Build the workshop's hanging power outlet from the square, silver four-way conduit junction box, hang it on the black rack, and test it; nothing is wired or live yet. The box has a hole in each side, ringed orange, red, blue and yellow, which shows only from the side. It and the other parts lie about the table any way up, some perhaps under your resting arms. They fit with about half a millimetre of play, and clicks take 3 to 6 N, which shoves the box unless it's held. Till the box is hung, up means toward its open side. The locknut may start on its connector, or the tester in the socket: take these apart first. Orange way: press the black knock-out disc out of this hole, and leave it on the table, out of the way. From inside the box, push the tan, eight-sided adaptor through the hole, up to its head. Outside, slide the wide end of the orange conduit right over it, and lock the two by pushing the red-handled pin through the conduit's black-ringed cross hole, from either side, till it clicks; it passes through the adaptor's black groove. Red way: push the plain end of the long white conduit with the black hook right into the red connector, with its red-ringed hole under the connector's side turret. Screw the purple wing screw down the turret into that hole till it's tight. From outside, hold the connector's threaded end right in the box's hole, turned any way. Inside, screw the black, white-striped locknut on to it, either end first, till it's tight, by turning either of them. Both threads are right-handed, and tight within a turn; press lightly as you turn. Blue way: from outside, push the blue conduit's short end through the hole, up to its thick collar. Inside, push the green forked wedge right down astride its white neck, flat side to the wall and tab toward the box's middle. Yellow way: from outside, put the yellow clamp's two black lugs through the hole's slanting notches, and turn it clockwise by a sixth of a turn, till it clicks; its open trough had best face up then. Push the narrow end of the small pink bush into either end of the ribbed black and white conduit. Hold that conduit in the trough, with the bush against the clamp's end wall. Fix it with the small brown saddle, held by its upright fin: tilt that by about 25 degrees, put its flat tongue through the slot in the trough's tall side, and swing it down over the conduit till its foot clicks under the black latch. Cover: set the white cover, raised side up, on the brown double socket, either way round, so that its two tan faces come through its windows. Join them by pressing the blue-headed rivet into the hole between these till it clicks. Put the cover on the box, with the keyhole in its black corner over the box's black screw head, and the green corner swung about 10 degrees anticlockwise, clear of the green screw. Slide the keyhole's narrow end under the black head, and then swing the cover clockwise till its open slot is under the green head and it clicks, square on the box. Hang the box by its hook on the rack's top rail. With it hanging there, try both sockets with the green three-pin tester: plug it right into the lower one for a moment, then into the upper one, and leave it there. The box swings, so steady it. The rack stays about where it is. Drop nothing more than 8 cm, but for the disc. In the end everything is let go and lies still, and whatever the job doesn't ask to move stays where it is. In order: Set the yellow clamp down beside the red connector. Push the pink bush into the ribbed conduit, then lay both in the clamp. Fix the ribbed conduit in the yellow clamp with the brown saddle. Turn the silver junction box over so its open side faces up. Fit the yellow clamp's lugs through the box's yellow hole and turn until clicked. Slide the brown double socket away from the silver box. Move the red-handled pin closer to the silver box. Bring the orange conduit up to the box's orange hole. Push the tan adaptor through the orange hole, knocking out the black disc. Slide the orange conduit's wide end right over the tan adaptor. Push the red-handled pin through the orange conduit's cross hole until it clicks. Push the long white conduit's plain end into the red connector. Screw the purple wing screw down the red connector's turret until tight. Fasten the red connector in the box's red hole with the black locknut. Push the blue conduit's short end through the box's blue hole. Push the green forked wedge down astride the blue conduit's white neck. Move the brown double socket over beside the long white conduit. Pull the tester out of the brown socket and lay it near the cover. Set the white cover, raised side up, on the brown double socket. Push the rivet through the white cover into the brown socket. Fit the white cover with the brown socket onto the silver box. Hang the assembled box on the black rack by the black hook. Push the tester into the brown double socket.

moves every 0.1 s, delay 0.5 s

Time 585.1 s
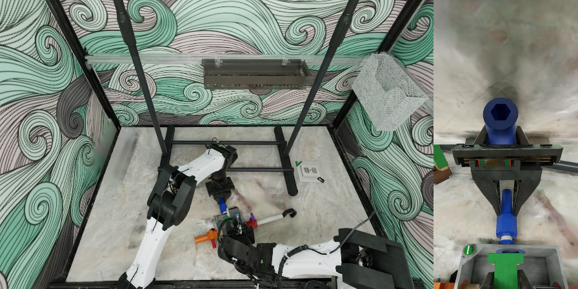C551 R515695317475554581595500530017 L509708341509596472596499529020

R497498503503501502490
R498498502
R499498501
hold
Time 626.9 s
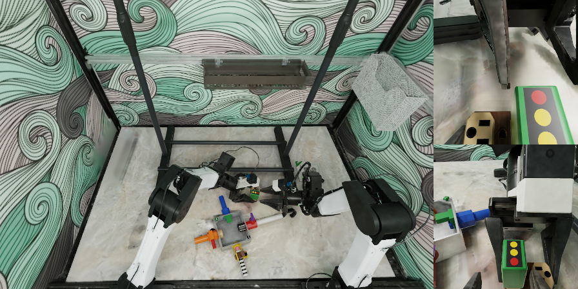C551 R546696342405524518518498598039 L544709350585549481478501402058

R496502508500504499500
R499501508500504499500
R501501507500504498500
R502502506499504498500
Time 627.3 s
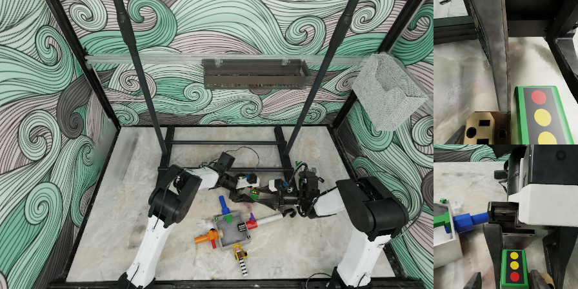C551 R543696343404523518517496598039 L544709350585549481478501402058

R502502506499504498500
R502502505499503498500
R501501504499503499500
R501501503499502499460
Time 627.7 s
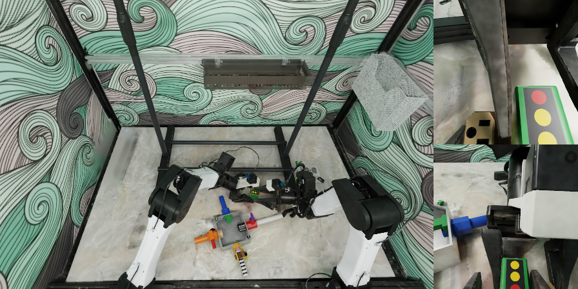C551 R541696343404523518517496598039 L544709350585549481478501402058

R501500502499501500460
R500500500500500500479
R500500500500500500479
R500500500500500500479
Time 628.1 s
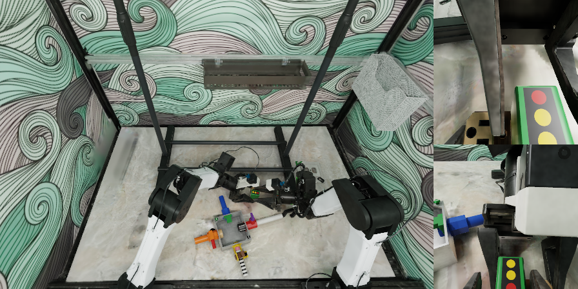C551 R541697344405524520519496598039 L544709350585549481478501402058

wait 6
R500497500501500501490 L499503499500500502490
R499494501503499501490 L498507499499499503490
R498491501504498502490 L497510499499499504490
R498488501505498502490 L496513499499498504490
R497485502507497503490 L495516499499498505490
R497482502508497503490 L494520499499498506490
R497482502508497503490 L494520499499498506490
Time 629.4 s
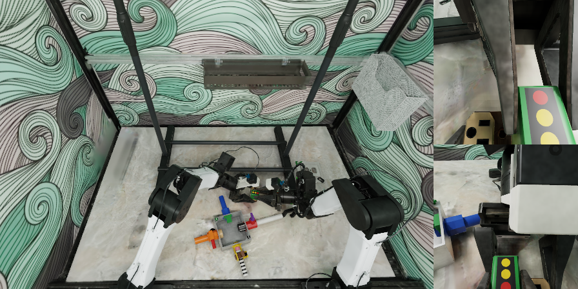C551 R541697345405525521520497598022 L544709350585549481478501402058

R497482502508497503490 L494519499499498507490
R497482502507497503490 L494519499499498507490
R497482502508497503490 L494519499499497507490
R497483502507497503490 L494519499499497507490
R497484502507497503490 L494519499499497507490
R497484502507497503490 L494519498499498507490
R498485502507497503490 L494519498499498507490
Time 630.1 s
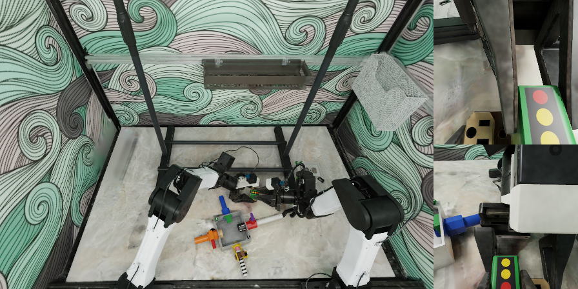C551 R541697345405525521520497598022 L544709350585548481478501403058

R498489502506498502490 L494519498500498507490
L495519498500498507490
R502515495493501498490 L495519498500498507490
R502517495493502498490 L495519498500498507490
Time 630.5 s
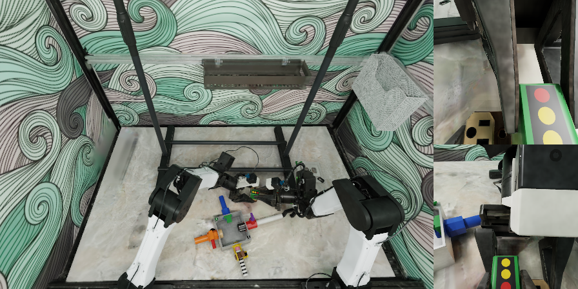C551 R541696345405524520520496598022 L543709350586548481478500402058

R502516495493502498490 L495519498500498507490
R502516495493501498490 L495519498500498507490
R502515497493501498490 L495519498500498507490
R502513498494501498490 L495519498500498507490
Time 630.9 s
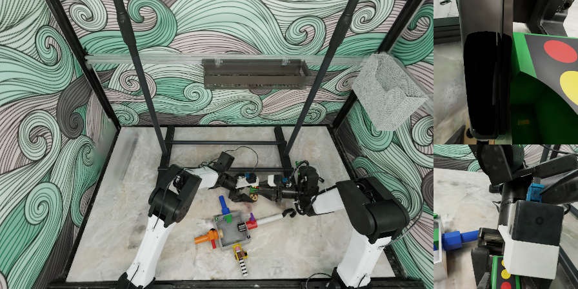C551 R540688346403517519517485597022 L543709350586548481478500402058

R501509499496501498490 L495519498500498507490
R501505500 L495519498500498507490
R501503501 L495519498500498507490
L495519498500498507490
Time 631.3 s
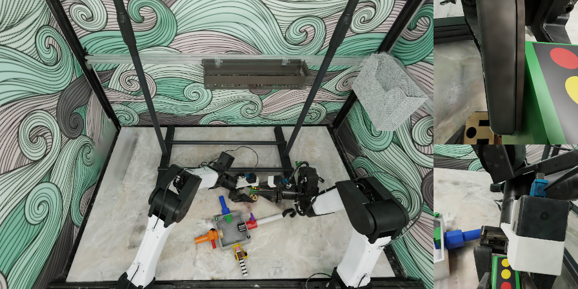C551 R540690346403518519517487598022 L543709350586548481478500402058

L495519498500498507490
L495519498500498507490
L495519498500498507490
L495519498500498507490
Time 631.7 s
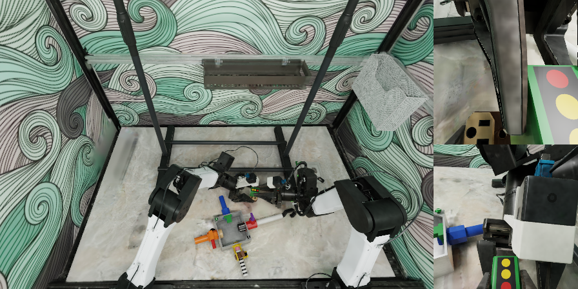C551 R540692345404520518517491598022 L543709350586548481478500402058

R504499500500501500490 L496515498500498505490
R509499500499502500490 L498511498500499504490
R511499498498502499490 L499508498500499503490
R512498497 L500505498501500502490
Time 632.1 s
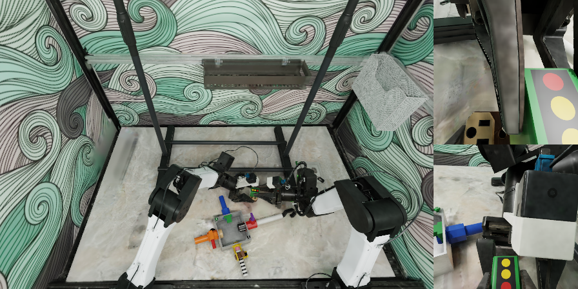C551 R540692345404521519517491598022 L543709350586548481478500402058

R515494497 L501502498501500501490
R519493496 L502500498501500500490
R518491495 L502498498
R511491493 L502498498500501500490
R507488492500497502490 L502499497
R507487493501496502490 L502498497
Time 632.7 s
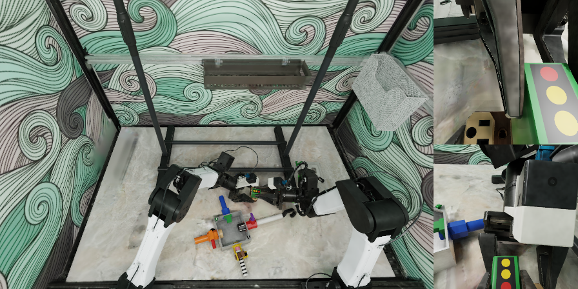C551 R542693345404522519518492598022 L543709350586548481478500402058

R508486494501497502490 L502498498
R509484495503497503490 L503498498
R508483497503497503490 L502498498
R506482497504497503490 L502498498
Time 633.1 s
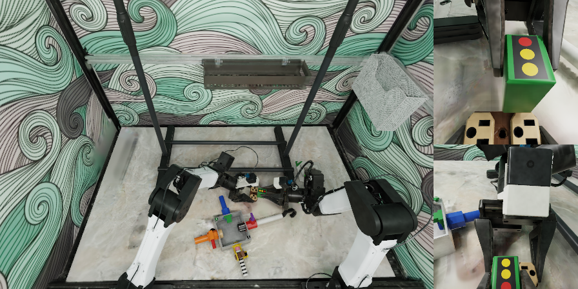C551 R547694345406524522521494598022 L543709350586548481478500402058

R503483499504497503490 L502498498
R501483499504497503490 L502498499
R500484501504497503490 L502498499
R500483502504498503490 L502498499
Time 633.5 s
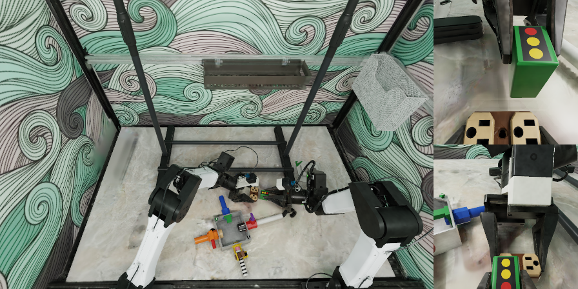C551 R550694343406526521521496598022 L543709350586548481478500402058

R500483502504498504490 L502498500
R500483502504498504490 L501499501
R500485502504498503490 L501498501
R500489502503499502490
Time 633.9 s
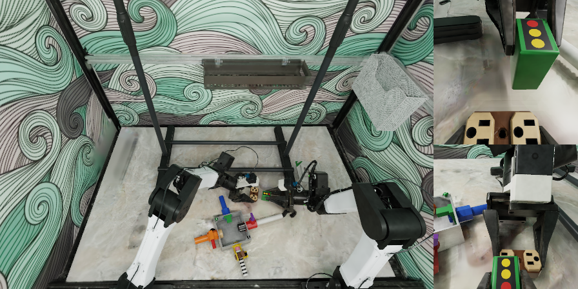C551 R551694342406526520520496598022 L543709349585548480478500403058

R500495501
hold
hold
hold
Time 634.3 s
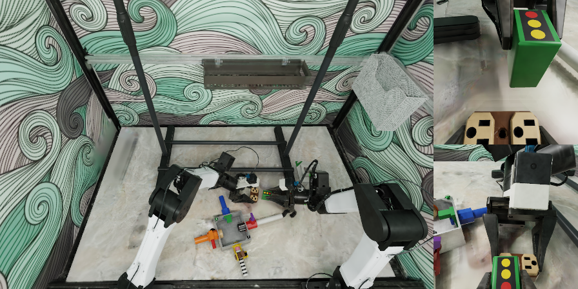C551 R551692342405524520519494598022 L543709349585548480477499403058

hold
hold
hold
hold
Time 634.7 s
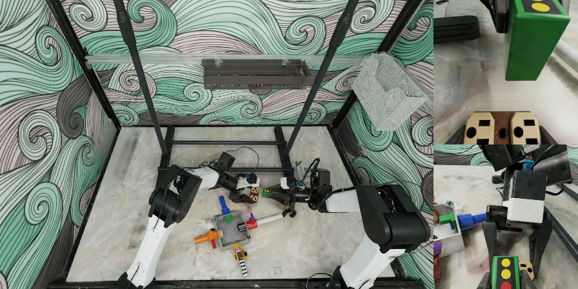C551 R551689343404522519518492598022 L544709349585548479477499403058

R500502499
R500502499
R500502499
R500502499
R500502499
R500502499
R500502499
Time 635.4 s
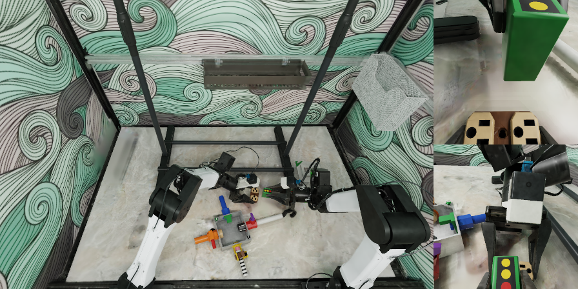C551 R551689343404522520518492598022 L544709349585548479477499403058

R500502499
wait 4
L500499501501500499523
L500499501501500500523
L500499501501500500520
hold
hold
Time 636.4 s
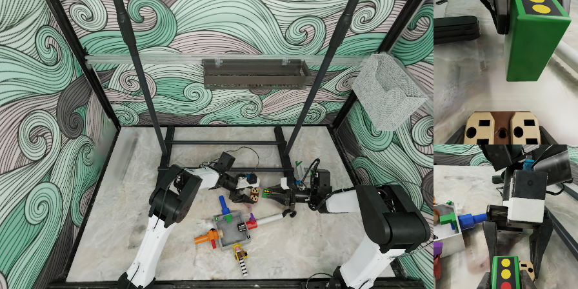C551 R551689342404522520518493598022 L544709349585548479477499403058

hold
hold
hold
hold
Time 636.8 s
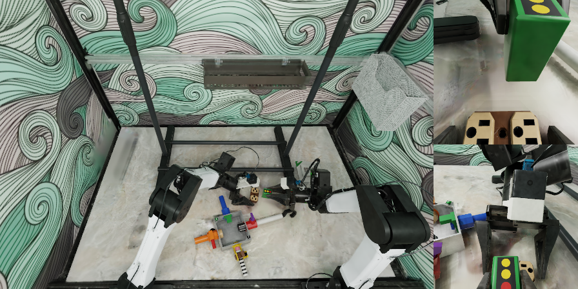C551 R551690343404522520519493598022 L544709349585548480477500403080

hold
L496494502
L492489504500499499500
L487481505
L484472505
R507500500499499495490 L482466506
R514499501498499491490 L482463505
R524497502498499484490 L487471502
R531495500499498479490 L492480499
R534497493497496475490 L495487497
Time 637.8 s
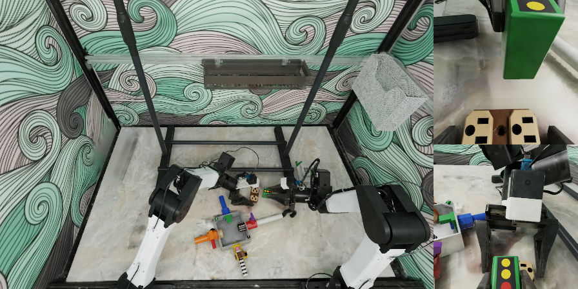C551 R551690343405522520519493598022 L543708349585549479477500403080

R534502487495495473490 L496489498
R534505483493495473490 L497488499
R534504483493495473490 L498488500
R535502486494495473490 L498489501
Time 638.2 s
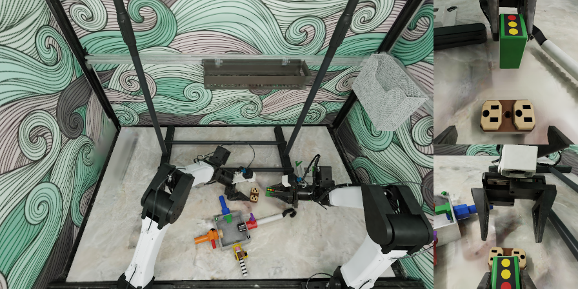C551 R556690345407531521519492598022 L539702351585550481478501402080

R536500488495495473490 L500493501
R536499489495495474490 L500498500
R537499490495495474490
R538499491496496474490
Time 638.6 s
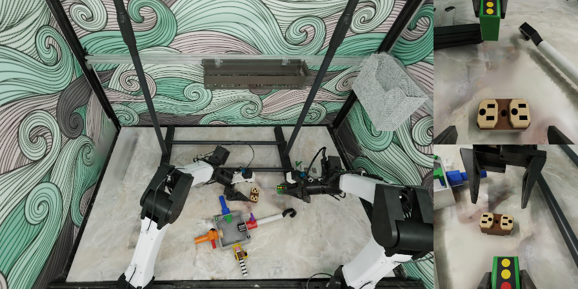C551 R567691347418554519516490598022 L538701350585549480477500403080

R538499491496496474490
R539500491495496473490
R540499493495496472490
R541499494496496472490
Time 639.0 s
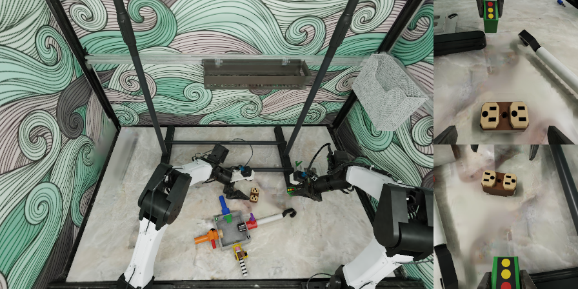C551 R578693346434574515511490599022 L538698350586547480477500403080

R541501494495496472490
R542502494495495472490
R542503495495495471490
R543505495495496471490
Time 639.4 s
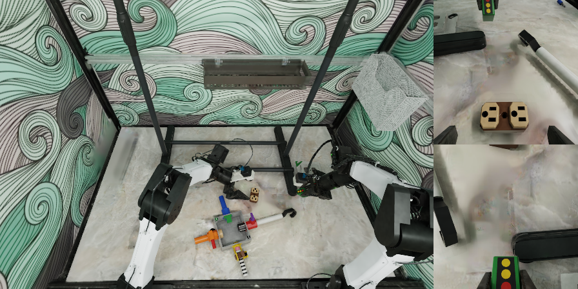C551 R589694346454588511506491599022 L538698350586547480477500403080

R544506496494496471490
R544508498494496471490
R542508499494496473490
R532505499495496479490
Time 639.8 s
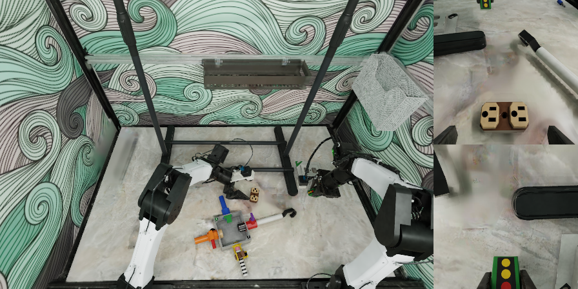C551 R600696346479597508502492600022 L538698350586547480477500403080

R523508499496496484490
R516511497496496488490
R513515496496497490490
R510515495495497492490
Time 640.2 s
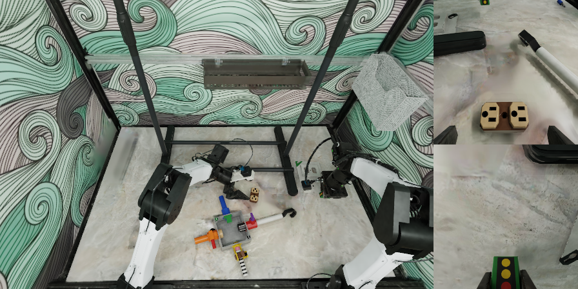C551 R612699345505600505499495600022 L538698350586547480477500403080

R507512496496497494490
R505509496496497495490
R503509495496497497490
R501511495496497497490
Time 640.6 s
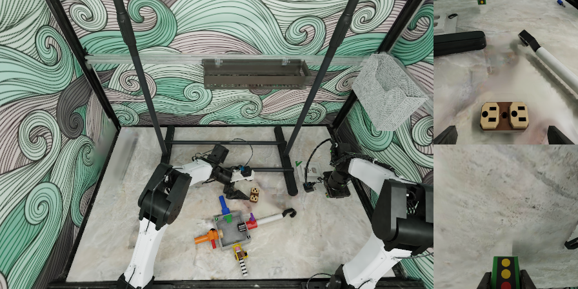C551 R619701347519598505497496600022 L538698350586547480477500403080

R501512494496497498490
R501510494496497498490
R500506495496497498490
R500503495496497498490
